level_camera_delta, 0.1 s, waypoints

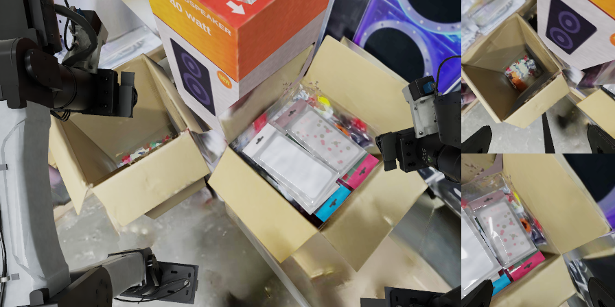R 309 561 273, -5 77 64, 97 -12 22, 92. L -227 463 308, 5 88 47, 99 0 -10, 92. Camera 1200, -3 92 39, 100 3 0

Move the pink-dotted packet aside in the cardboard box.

R460540520488478492500
